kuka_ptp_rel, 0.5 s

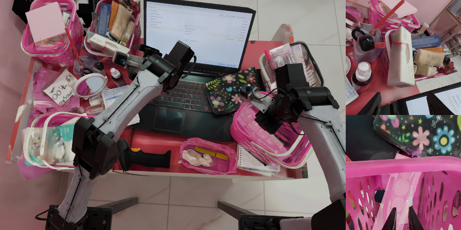R joints 6 99 79 -64 -6 -44, 335 -259 124, 10 11 -99, 76 -65 0, 19. L joints -33 141 130 -65 -64 -108, 512 152 163, 59 69 -43, 79 -36 50, 65. Camera 125 -13 860, 28 4 -96, 4 -100 -3

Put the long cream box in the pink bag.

R: PTP_REL {A1 -10.11, A2 -9.93, A3 7.00, A4 -6.88, A5 -9.81, A6 1.41}
R: GRIP(19.4)
L: PTP_REL {A1 -0.04, A2 0.05, A3 -0.19, A4 -0.29, A5 0.09, A6 -0.09}
L: GRIP(65.8)
